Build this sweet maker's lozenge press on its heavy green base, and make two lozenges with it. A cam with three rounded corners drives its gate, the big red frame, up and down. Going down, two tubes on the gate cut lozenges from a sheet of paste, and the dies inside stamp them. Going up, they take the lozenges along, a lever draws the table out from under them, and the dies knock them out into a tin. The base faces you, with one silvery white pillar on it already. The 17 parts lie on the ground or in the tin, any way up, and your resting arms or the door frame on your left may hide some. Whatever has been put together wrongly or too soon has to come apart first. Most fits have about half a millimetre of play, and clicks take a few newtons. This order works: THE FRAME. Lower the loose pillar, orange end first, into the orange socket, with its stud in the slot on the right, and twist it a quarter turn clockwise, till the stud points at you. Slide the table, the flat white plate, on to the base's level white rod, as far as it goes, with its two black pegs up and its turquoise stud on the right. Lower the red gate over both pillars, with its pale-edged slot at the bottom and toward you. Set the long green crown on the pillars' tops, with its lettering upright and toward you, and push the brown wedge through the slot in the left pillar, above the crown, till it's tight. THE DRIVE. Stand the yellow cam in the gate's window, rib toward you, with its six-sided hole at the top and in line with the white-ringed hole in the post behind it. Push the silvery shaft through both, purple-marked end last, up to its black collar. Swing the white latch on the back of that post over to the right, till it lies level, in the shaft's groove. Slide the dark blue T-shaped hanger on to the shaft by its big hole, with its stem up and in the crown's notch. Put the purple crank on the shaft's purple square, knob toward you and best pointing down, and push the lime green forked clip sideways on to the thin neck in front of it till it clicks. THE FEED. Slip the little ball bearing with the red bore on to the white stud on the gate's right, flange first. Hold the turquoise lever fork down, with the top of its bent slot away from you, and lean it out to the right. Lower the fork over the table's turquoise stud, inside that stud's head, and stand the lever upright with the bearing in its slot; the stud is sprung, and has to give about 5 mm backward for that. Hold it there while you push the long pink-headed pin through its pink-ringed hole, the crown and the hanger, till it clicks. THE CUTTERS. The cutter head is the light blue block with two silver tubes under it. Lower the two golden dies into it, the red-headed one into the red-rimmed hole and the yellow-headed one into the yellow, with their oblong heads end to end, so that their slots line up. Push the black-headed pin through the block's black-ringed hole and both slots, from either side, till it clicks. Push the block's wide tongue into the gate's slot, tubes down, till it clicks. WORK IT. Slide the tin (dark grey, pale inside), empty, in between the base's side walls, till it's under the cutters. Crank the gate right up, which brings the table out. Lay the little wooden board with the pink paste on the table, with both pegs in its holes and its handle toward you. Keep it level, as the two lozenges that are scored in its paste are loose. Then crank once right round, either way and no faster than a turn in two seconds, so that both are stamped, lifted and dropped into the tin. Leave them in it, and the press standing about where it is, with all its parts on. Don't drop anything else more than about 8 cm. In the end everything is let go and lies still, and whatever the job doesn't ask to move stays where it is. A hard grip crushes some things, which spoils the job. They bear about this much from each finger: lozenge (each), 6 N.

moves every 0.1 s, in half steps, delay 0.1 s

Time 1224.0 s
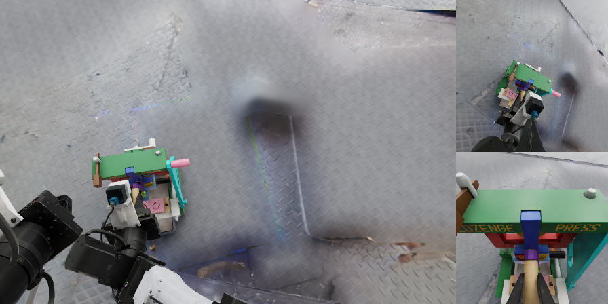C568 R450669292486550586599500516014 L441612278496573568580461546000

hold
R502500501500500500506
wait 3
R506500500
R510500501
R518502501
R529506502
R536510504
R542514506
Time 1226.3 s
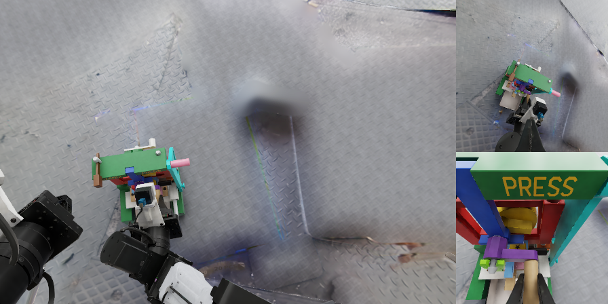C568 R459680294486550586599500515014 L441612278496573568580461546000

R490530497
R488528497
R483526495
R481522495
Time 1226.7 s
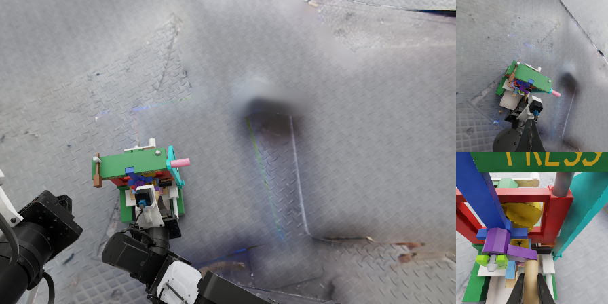C568 R458684294486550585599500516014 L441612278496573568580461546000

R477520493
R475516493
R473512494
R474508495
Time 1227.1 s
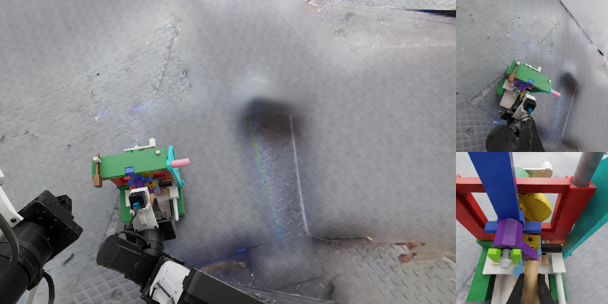C568 R455687293486550586599500516014 L441612278496573568580461546000

R467506493
R459506490
R453500491498498508500
R455496489498498508500
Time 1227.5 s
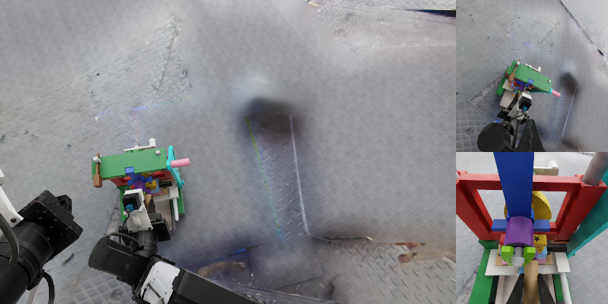C568 R451688293488549586599497515014 L441612278496573568580461546000

R465486492
R471482494
R474480495
R480478496501504502500
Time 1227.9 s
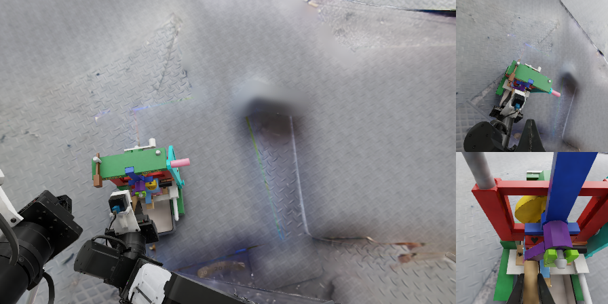C568 R444685291484550585598501518014 L441612278496573568580461546000

R488476497
R486470498
R486462498503504503500
R486454498505504504500
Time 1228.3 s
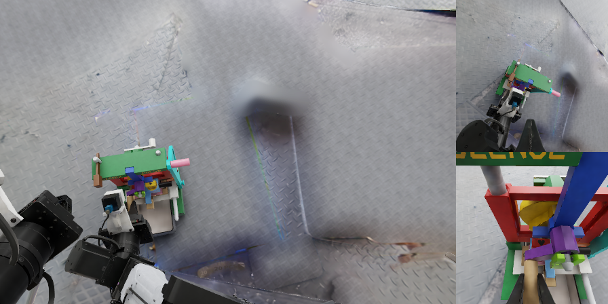C568 R442684291485551585599500517014 L441612278496573568580461546000

R490448499505504505500
R492442500507504506500
R494434500506504508500
R498428501507504510500
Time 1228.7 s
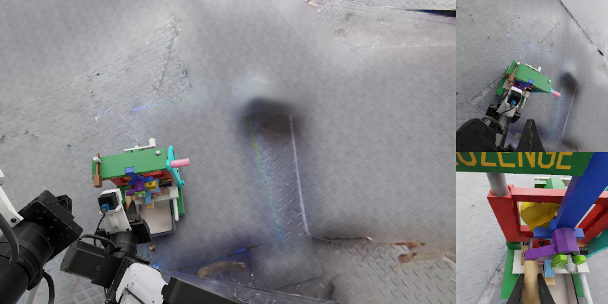C568 R442683291487553584599497517014 L441612278496573568580461546000

R503422503507504510500
R511424505508506509500
R521430508509508505500
R531438509508508500500
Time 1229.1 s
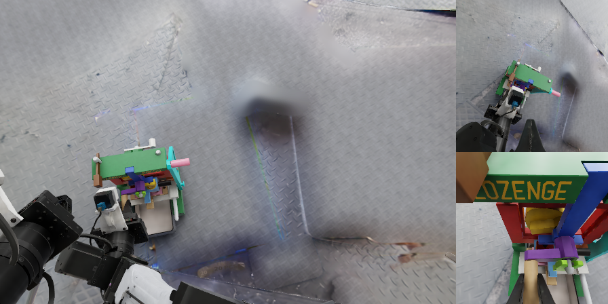C568 R441678290484552584598500518014 L441612278496573568580461546000

R539444509509508498500
R543446508509508498500
R542452506509508498500
R546458507507508496500
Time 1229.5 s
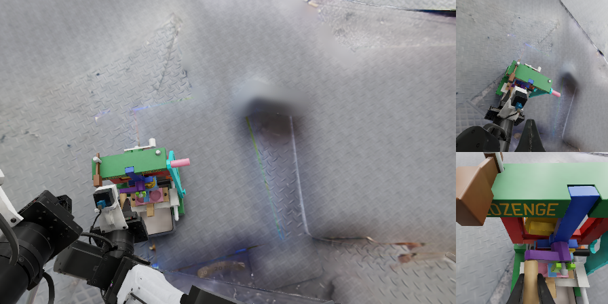C568 R442674291482552583598503519014 L441612278496573568580461546000

R548468507508508494500
R548472505507508491500
R552474507507508491500
R558476508507510490500
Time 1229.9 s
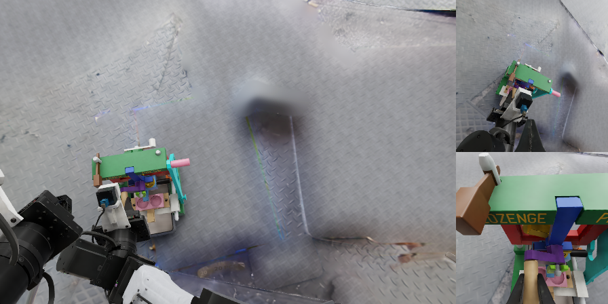C568 R443672291481552583598505520014 L441612278496573568580461546000

R559480506507510490500
R552486507505510489500
R545490504505508489500
R540494505506508487500
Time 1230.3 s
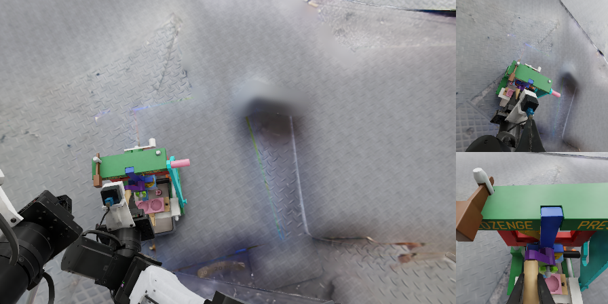C568 R446670291480551584598506519014 L441612278496573568580461546000

R540494505505508489500
R540494505503508488500
R538494505503508488500
R534496504503508488500
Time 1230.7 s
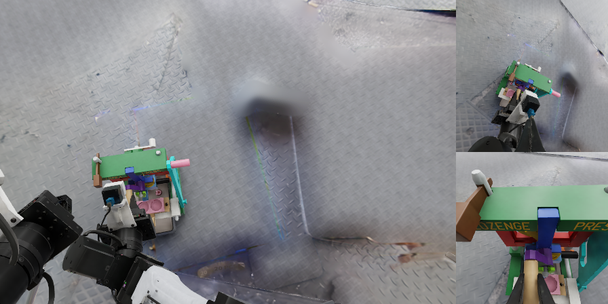C568 R447669291481550584598505519014 L441612278496573568580461546000

R524500503503506490500
R515502500502504494500
R506502500
hold
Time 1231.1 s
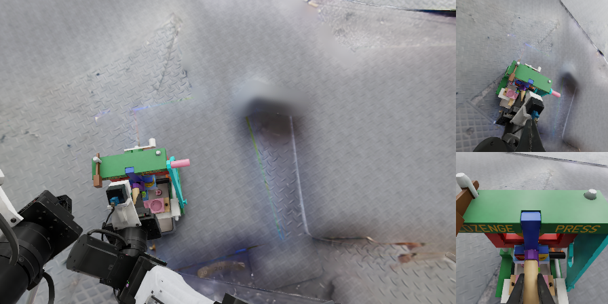C568 R450669292486550586599500517014 L441612278496573568580461546000

hold
hold
hold
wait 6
R498502499499500502524
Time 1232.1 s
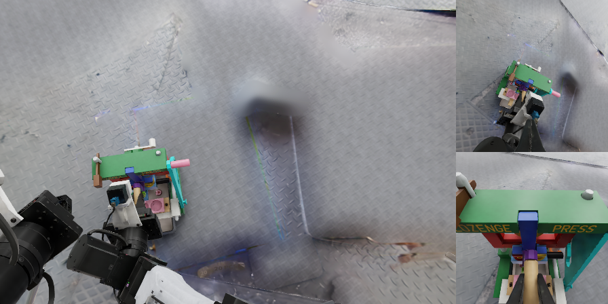C568 R451669292486550586599499516014 L441612278496573568580461546000

R498502499500500500524
R496500499499500502514
R492498500
R489496501500498506500
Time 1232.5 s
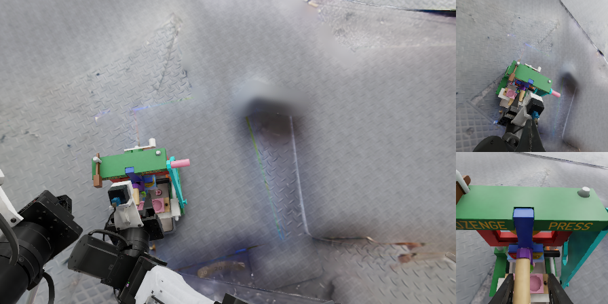C568 R452669292488550586599497515037 L441612278496573568580461546000

R489496501
R489496501
R489496501
R492498500
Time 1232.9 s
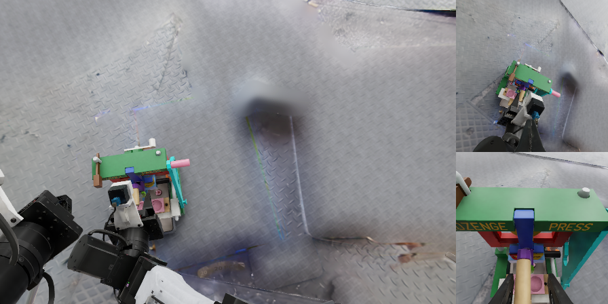C568 R452669292488550586599498515037 L441612278496573568580461546000

R494500500
R496502499
R496502499
R499504498
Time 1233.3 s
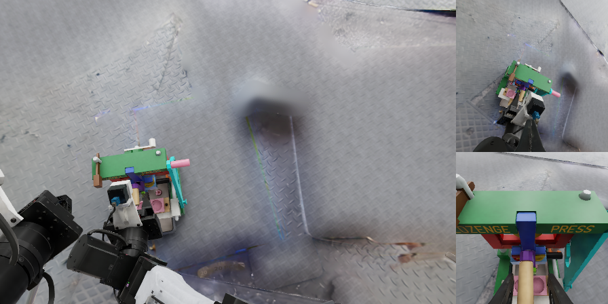C568 R451668292487549586599500515037 L441612278496573568580461546000

R499504498
hold
hold
hold
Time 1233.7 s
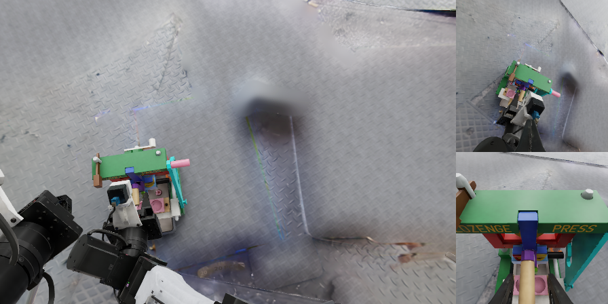C568 R451669292486550586599500516037 L441612278496573568580461546000

R504498485 L500500500500500500540
R507496467 L500500500500500500540
R512494451 L500500500500500500540
R515486440 L500500500500500500521
R529478450 L500500500500500500513
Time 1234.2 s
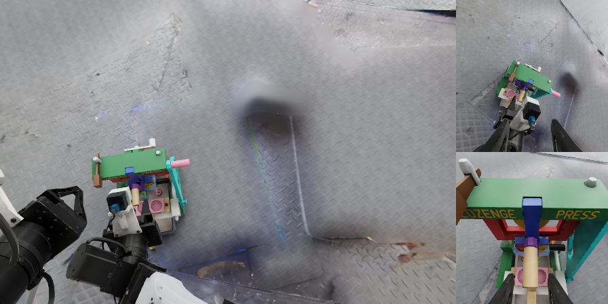C568 R450670287485551585598500518037 L441612278496573568580461546052

R543478465504508499500
R566482481505508497500
R571484491505508497500
R568484494505506497500
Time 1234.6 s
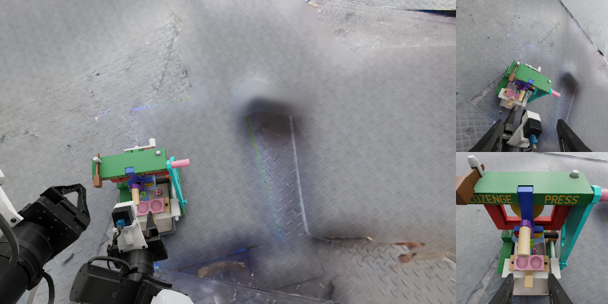C568 R455668281484551584598501518037 L441612278496573568580461546059

R550482500504506499500
R543486504505504497500
R540488507505504497500
R537490509503504497500
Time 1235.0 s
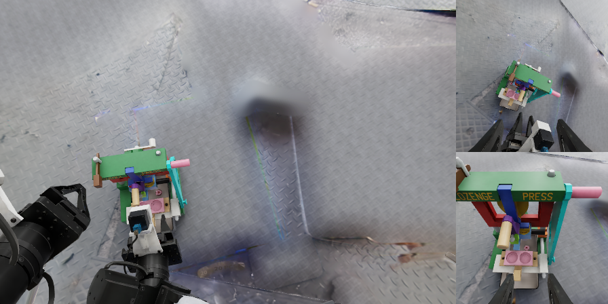C568 R462667279484551584598501518037 L441612278496573568580461546059

R529488508
R525488507
R526492505
R524492505
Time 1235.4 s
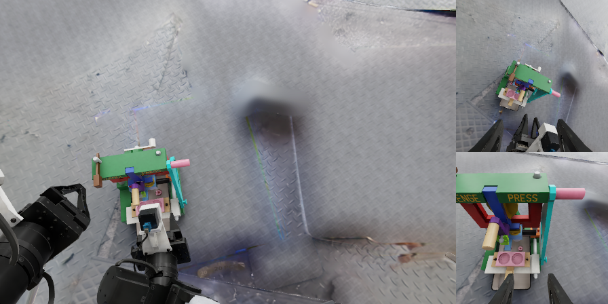C568 R466666280486551585599501516037 L441612278496573568580461546059

R520492504
R512492503
R508494502
R505494504
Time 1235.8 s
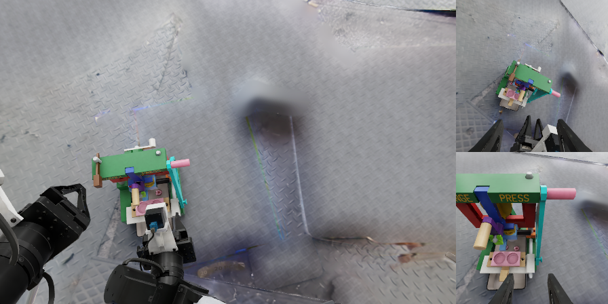C568 R469666280486551585599500516037 L441612278496573568580461546059

R506494502
R506494502
R506494502
R506494502
R504496501
hold
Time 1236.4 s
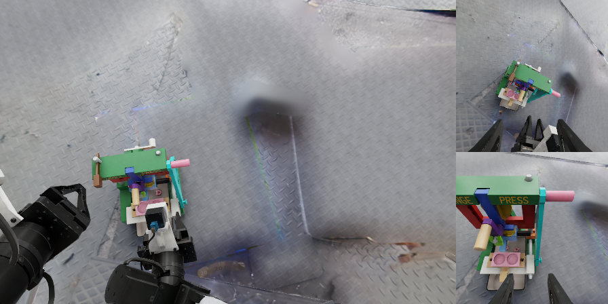C568 R469665281486550585599501516037 L441612278496573568580461546059

hold
hold
hold
hold
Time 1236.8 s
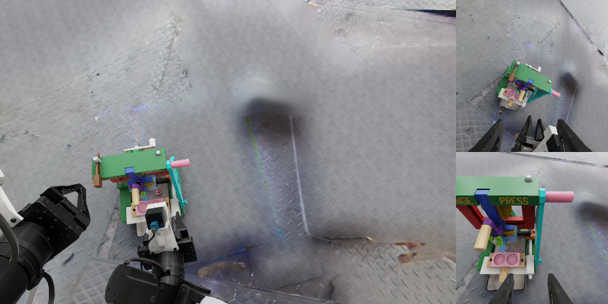C568 R469665281486550585599500516037 L441612278496573568580461546059

hold
hold
hold
hold
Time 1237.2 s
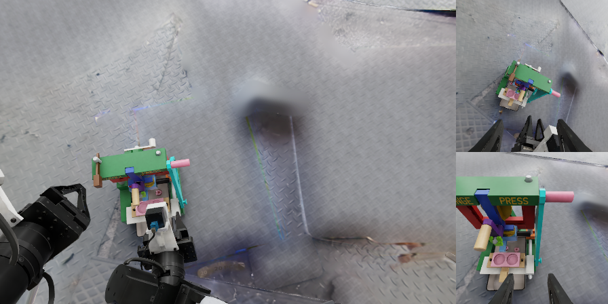C568 R469665281486550585599500516037 L441612278496573568580461546059

hold
hold
hold
hold
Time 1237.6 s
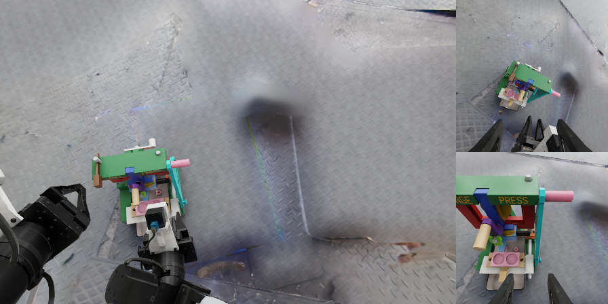C568 R469665281486550585599500516037 L441612278496573568580461546059

done
